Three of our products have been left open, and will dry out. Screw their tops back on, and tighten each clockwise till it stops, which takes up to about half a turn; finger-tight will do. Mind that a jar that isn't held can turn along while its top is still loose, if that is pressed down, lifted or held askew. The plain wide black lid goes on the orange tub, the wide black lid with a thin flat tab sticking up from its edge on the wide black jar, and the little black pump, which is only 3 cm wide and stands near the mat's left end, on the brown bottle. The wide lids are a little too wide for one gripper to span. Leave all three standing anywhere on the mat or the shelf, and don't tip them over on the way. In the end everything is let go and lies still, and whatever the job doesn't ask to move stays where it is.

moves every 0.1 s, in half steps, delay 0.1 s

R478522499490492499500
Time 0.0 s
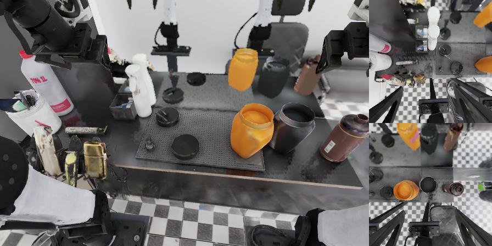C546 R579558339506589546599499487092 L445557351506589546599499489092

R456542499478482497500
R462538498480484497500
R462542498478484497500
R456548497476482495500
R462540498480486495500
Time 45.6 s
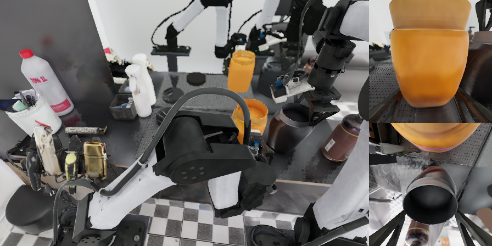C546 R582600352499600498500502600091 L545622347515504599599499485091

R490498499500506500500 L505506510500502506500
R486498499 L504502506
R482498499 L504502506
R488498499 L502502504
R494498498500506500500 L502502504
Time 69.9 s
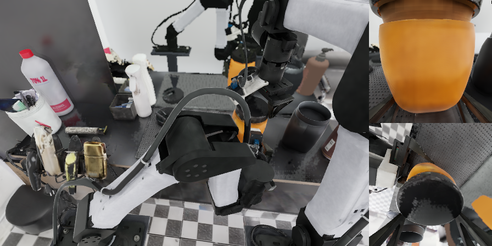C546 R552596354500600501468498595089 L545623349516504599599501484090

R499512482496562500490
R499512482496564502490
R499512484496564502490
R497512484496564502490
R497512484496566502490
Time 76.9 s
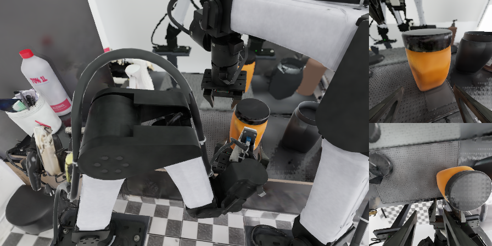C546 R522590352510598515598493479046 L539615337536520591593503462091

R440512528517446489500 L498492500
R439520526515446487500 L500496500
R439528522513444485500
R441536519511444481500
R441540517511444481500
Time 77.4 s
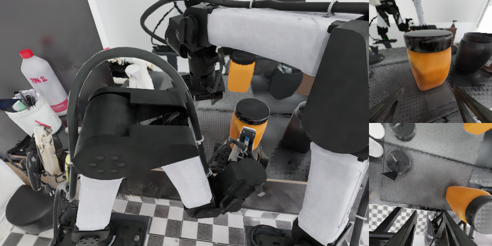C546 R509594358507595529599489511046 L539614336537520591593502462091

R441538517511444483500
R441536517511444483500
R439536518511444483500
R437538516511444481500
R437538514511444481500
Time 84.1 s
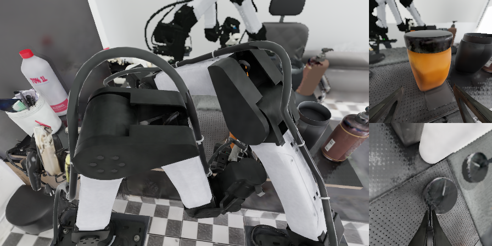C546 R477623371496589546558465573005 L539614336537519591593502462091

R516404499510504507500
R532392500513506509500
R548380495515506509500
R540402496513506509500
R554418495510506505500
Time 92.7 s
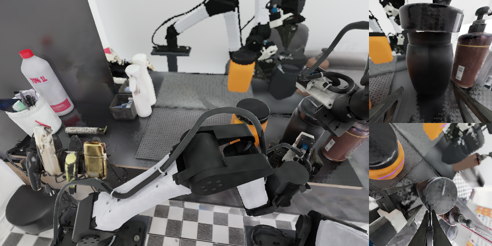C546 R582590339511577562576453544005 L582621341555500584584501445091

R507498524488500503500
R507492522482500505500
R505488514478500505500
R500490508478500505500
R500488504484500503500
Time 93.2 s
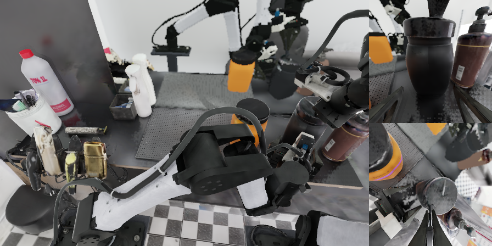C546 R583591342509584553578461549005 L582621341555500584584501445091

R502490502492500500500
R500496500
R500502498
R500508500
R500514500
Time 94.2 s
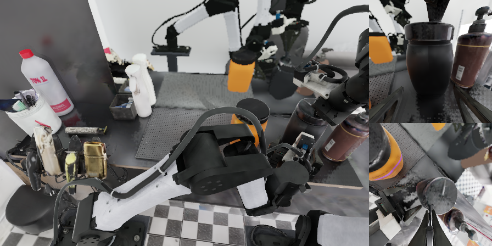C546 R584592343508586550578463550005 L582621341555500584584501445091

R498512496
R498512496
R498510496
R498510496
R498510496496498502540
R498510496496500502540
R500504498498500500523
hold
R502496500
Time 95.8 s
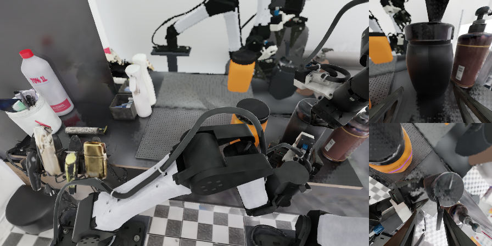C546 R582588337505590542578470555045 L582621341555500584584501445091

R546422533488460495540 L528510532
R547446543484454495540 L530508534
R543470556486450495525 L532504532
R542486566490448495507 L530506532
R540506568490446495500 L519502523
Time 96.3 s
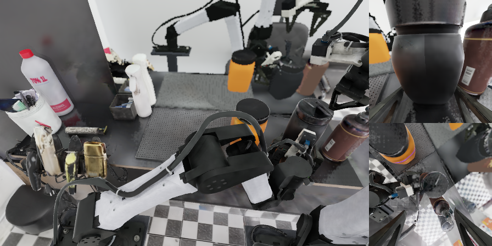C546 R590576345495596528561480577091 L587625348553501585585502447091

R538518566488446497500 L511498511
R537526554486448495500 L506494506
R535532542485450491500 L504494504
R533534520483452487500 L504494504
R536538504481454481500 L504494504
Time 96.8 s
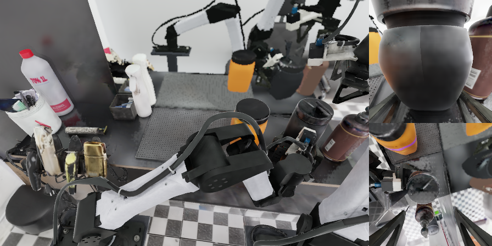C546 R596583354489598515537490592091 L588626349554501584584502446091

R536542494481456479500 L504494504502502498494
R531542490481460479500 L504496502502502498494
R525538489483466483500 L502498500500500498493
R517540489485476487500 L502498500500500498494
R514540495489486491500 L502498500500500498494
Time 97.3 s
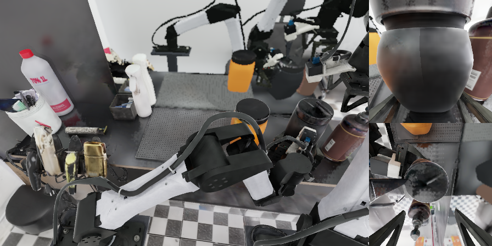C546 R601590353496600503515498599091 L589625350554501584584501446089

R508536498492490494500 L502498500500500498504
R506530498494494496500
R506528498496496496500
R506528498496496498500
R504524498
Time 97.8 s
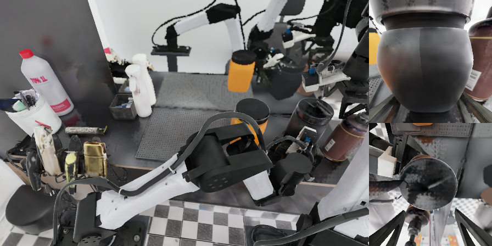C546 R601595353498600500511501599091 L589625350554501584584501446088

R504520498
R504514498
R504508498
R504504500
R504504500
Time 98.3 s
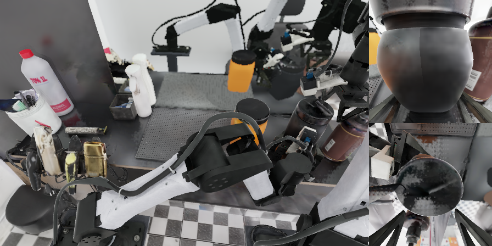C546 R601598352497600499510501599091 L589625350554501584584501446088

R504504500
R504502498
hold
hold
hold
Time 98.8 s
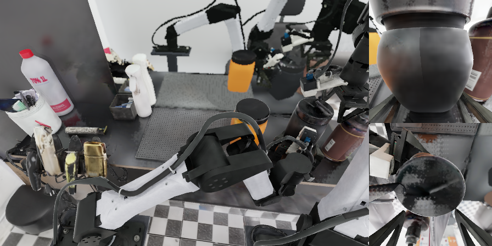C546 R602598352498600498509502600091 L589625350554501584584501446088

hold
hold
R494502504500488500500
R486502509500478500500
R480502507500480500500
R478502503500488500500
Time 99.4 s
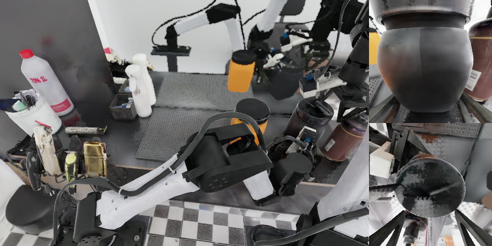C546 R601598353499600498503502600091 L589625350554501584584501446088

R484502499
R486496499
R484490499
R486488499
R486486499
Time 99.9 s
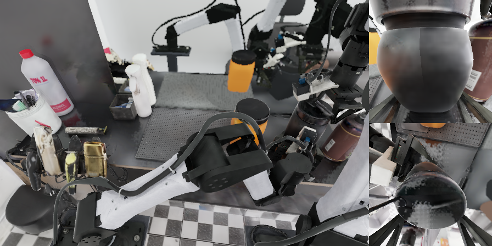C546 R597601353498600496498504600091 L589625350554501584584501446088

R486482499506504498500
R486482499506504498500
R488482499506504500500
R490484499
R490484499
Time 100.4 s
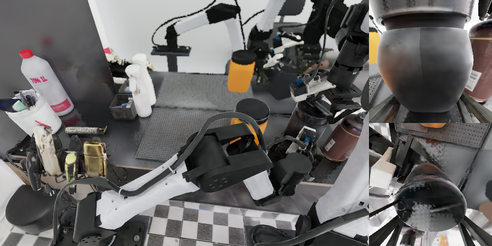C546 R596601353500600497497503600091 L589625350554500584584500446088

R490484499
R490484499
R490486499504502502494
R492490500502502502494
R492496500502500504493
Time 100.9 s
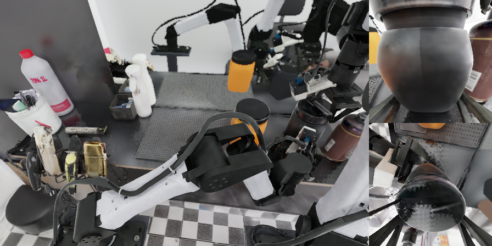C546 R596599353501600498499502600090 L589625350554500584584500446088

R494500502500500504504
R494500502
R494500502
R494500502
R494500502
R494500502
R494500502
R494500502
R496500502
R496500502
R496500502
hold
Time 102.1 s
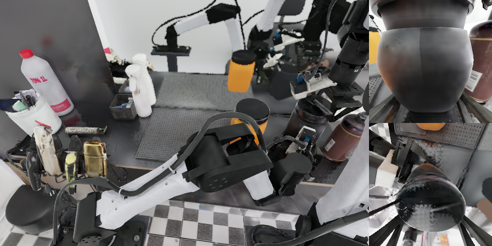C546 R596598353500600499499501600090 L588625350554500584584500446088

hold
hold
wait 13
R500508500500500500490
R500518500
R500522500
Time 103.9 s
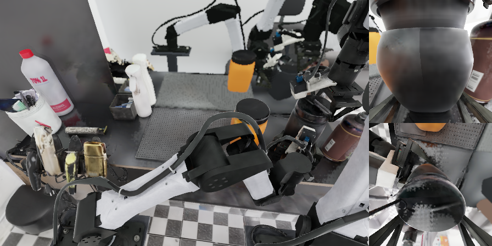C546 R595598353499600499499501600090 L588625350553500585585500447088

R498524496
R498522492498516500490
R497522488498534500490
R497522486498546500490
R497522484498556500490
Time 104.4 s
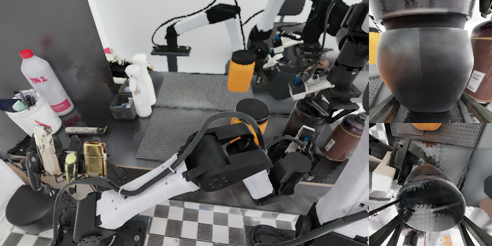C546 R595600353500600499506501600090 L588625351553500585585501447088

R495522484498562500490
R495522484498564502490
R495522486498566502490
R495522486498566502490
R493522488498566502490
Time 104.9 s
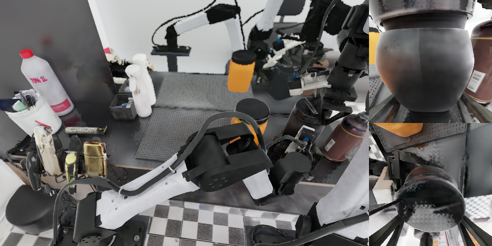C546 R594600351500600499537500593090 L588625351553500585585501447088

R493522488498566500490
R495520488498564500490
R495520488498562498490
R495520488498560498490
R495520488496560498490
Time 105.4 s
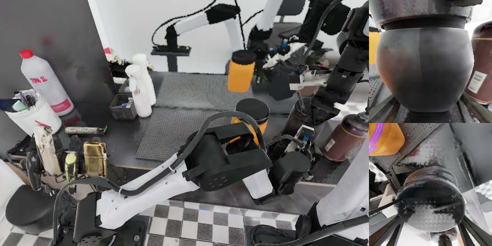C546 R593601350499600500572501569090 L588625351553500585585500447088

R495520490496560498490
R495522490496560496490
R493522490496558496490
R493522490496558494490
R495522490496558494490
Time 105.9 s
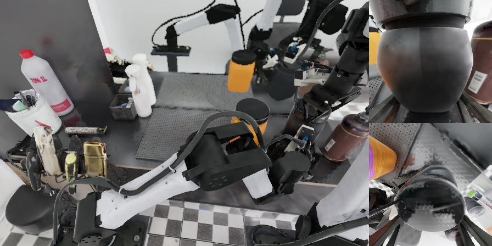C546 R591601350498600500591502542090 L588625351553500585585500447088

R496524492496558494490
R496524492494558494490
R500500500500500500490
R500500500500500500490
R500500502502496500486 L500500496
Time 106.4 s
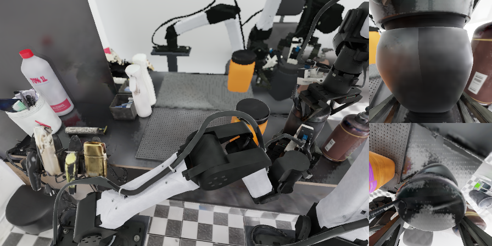C546 R590601349500600500596500528089 L588625352554500584584499446088

R502500506502498500486 L498500496
R510502501502488498486 L500500496
R516500499502480498490 L500500496
R522502497500476496490
R522500499500468496490
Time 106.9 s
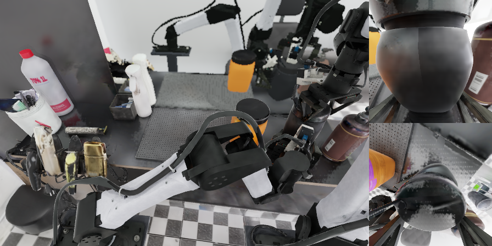C546 R590601349499600500595501532089 L588625352553500585585500447088

R522502501500460496490
R522500501502454496490
R522500503502452494490
R522500503502452494490
R522500505500452494490
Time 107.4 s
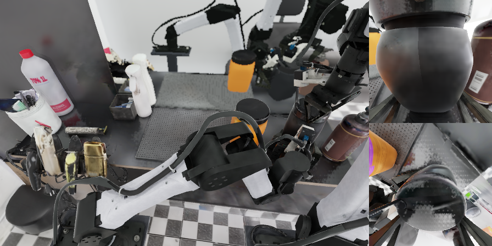C546 R592601350499600500585501552089 L588625351553500585585501447088

R520500503500466494490
R518500501500478494490
R516500499502488494490
R514500499502492494490
R514500499500494494514
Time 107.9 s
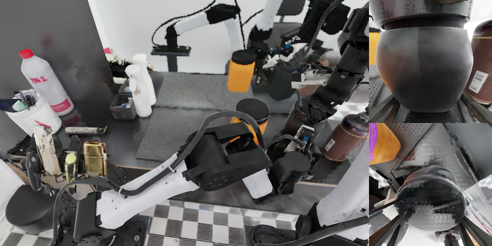C546 R593601350498600500576501565089 L588625351553500585585501447088

R514500497500496496500
R514500499502496494500
R516500497500498494500
R516500493498500494500
R516500493498502494500
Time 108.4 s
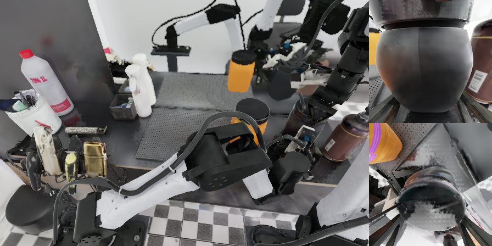C546 R592601350498600501574501567091 L588625351553500585585502447088

R516498495498502494500
R512494495498502494500
R512494497500502494500
R510494499
R510494499
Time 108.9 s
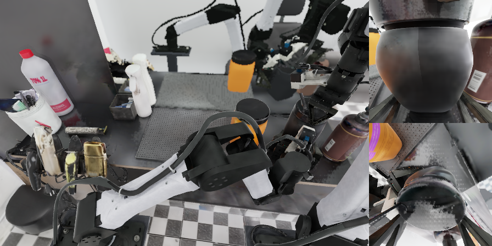C546 R593601350498600500574501568091 L588625351553500585585502447088

R508494498
R508494500
R508494498
R508494500
R506494500
R506494500
R504496500
R504496502
R502496500
R502496500 L496500502
R502496500 L496500502
R500496500 L496500502
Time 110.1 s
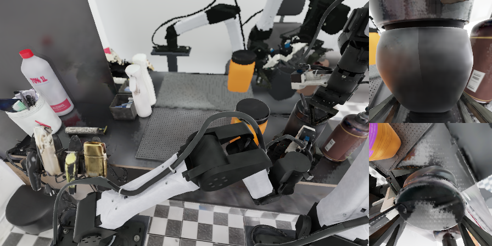C546 R593601350500600500574500568091 L588625351554500584584501446088

R500496500
R500496500
R500496500
hold
hold
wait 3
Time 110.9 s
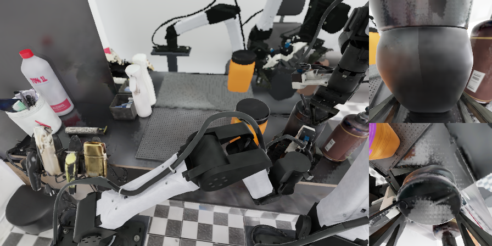C546 R594600350501600500574499567091 L588625351554500584584501446088

R498502500
R498504500
R498504500500500502494
R498506498498500502494
R498506500498500502495
R498506500498500502495
R498506500500500502495
R498506500500500502504
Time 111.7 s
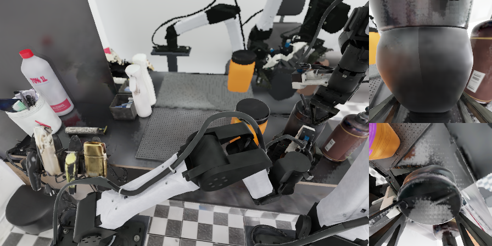C546 R594600350501600500574500567089 L588625351554500584584501446088

R498506500
R498506500
R498506500
R498506500
R498506500
R498504500
R498504498
R498504498
R498504498
R498504498
R498504498
R498504498
R498504498
R498504498
R498504500
R498504500
R498504500
hold
R496504498498516500490
R494504494498532500490
R492506494498548500490
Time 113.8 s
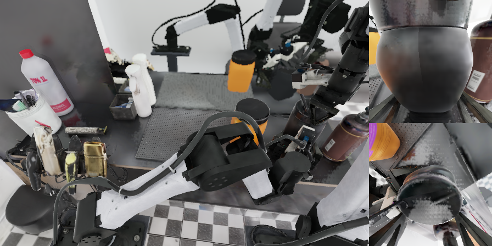C546 R593600350500600500576500565088 L588625351554500584584501446088

R490508493498556500490
R490508495498560500490
R492506494496562500490
R490506497496562498490
R490506497496562498490
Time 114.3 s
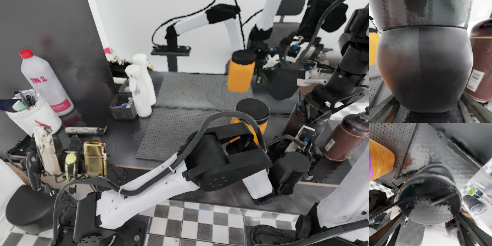C546 R592600349499600501593500538088 L588625351554500584584502446088

R490506499496562498490
R490508499496562498490
R492510498496564496490
R492510500496564496490
R492510500494564496490
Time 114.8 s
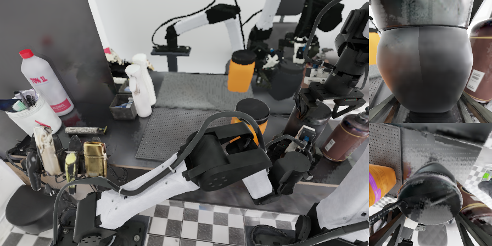C546 R590600348499600500600501503088 L588625351554500584584501446088

R492510502494562496490
R492510502494564498490
R494510502494564498490
R494510504496564498490
R494512504494564496490
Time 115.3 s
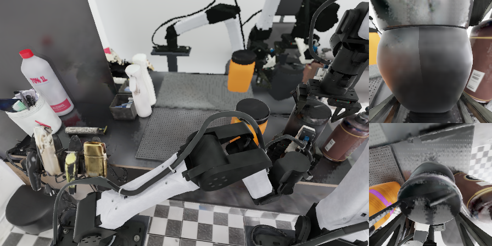C546 R587600349499600500594501467088 L588625351554500584584501446088

R496512506494564496490
R496514506494564496490
R498512508494564496490
R498510508494566498490
R499510510494566498490
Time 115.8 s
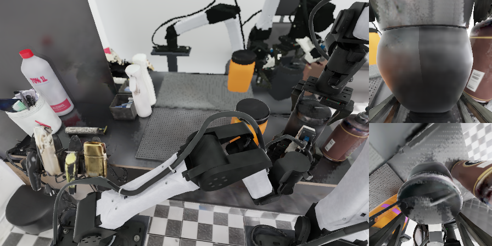C546 R585600350499600499575500434088 L588625351554500584584502446088

R499510510494566498490
R501512512494566498490
R501514512494568498490
R501516514492570498490
R501516514492570498490
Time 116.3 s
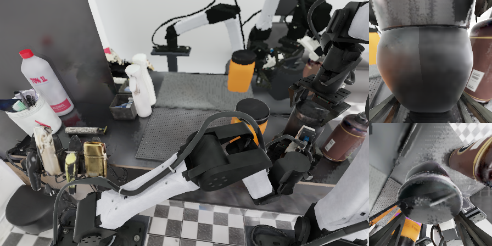C546 R584600352499600499549500413088 L588625351554500584584501446088

R503516514492572498490
R500500500500500500490
R500500500500500500490
hold
hold
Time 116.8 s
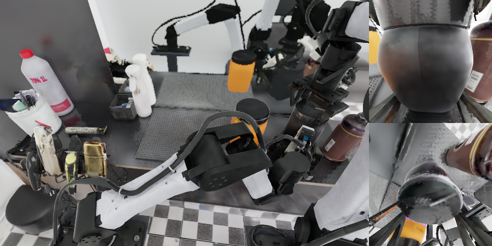C546 R584600352501600498545498411088 L589625351555500584584499445088

hold
R498500502500512500490
R498500504500524500490
R496500508500534500490
R497500510500546500490
R500500500500500500490
R500500500
hold
hold
R498500500500500500514 L500498502502500504514
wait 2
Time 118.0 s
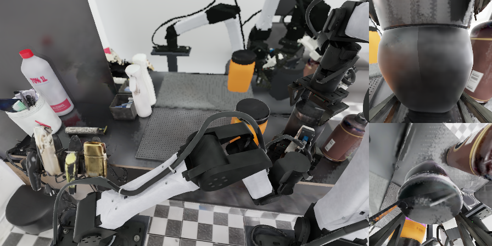C546 R584601352500600498545498411090 L588625350554501584584500446090

R500496504 L502498504
R502496504 L502496504
R504496504 L504498504
R502488502 L500494498
R500480502 L497488490
R498460500 L489486479
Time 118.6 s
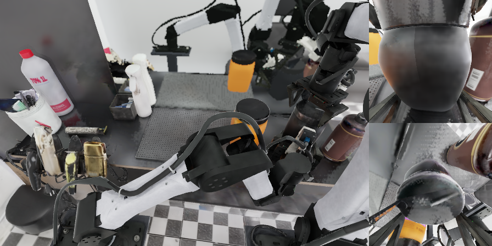C546 R584601352500600498545498411091 L588625350554501584584502446091

R496444502 L480482473
R498450506 L487480475
R496456504 L489478475
R494458502 L489476477500500494500
R494460502 L487478477500500494500
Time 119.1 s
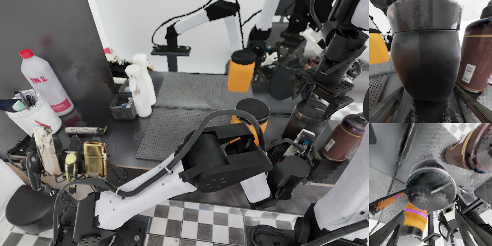C546 R583594352499600498544499410091 L585625347555502584584504445091

R496464504 L489478479500500494500
R496470502 L491480482500500494500
R496478502 L493482488500500494500
R496480502 L491482486500500494500
R496478502 L491482482500500494500
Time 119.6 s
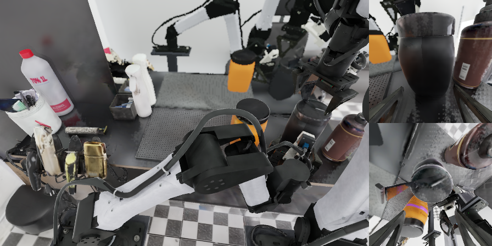C546 R583589352499600499544500410091 L584624344554502584584504446091

R498474502 L489482479500500494500
R498480504 L493482480500502492500
R498488504 L493482486500500494500
R498494502 L496484492500500494500
R498496502 L498484494500500494500
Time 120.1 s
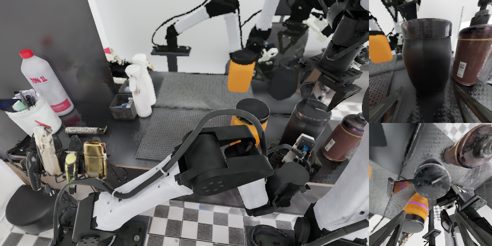C546 R582586352500600500544501410091 L582623342554502584584503446091

R498496502 L498486494500502494500
R498496502 L500486492500502494500
L500488494
L502492496
L500496498
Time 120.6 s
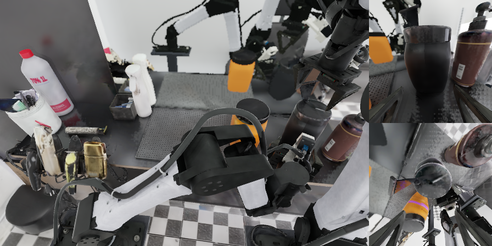C546 R582585352499600500544500410091 L582622341554501584584502446091

hold
hold
hold
hold
hold
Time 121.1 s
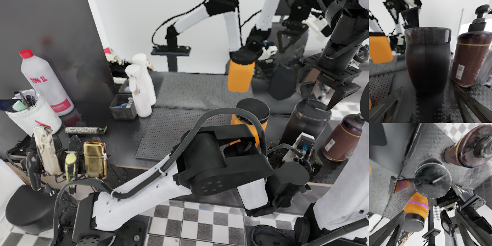C546 R582585352500600500544500410091 L582622341554501584584501446091

hold
hold
hold
hold
hold
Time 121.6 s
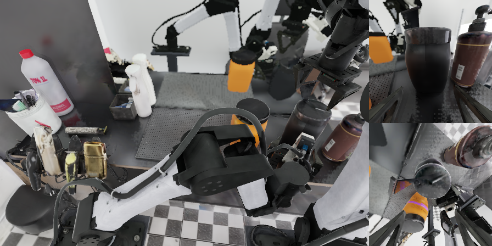C546 R582585352500600500544499410091 L582622341554500584584501446091

hold
hold
hold
hold
hold
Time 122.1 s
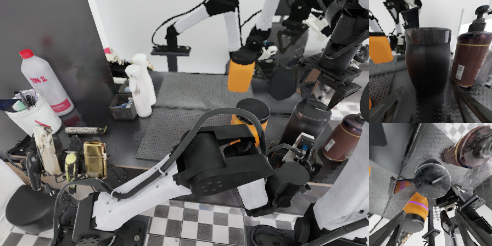C546 R582585352500600500544499410091 L582622341554500584584501446091

hold
hold
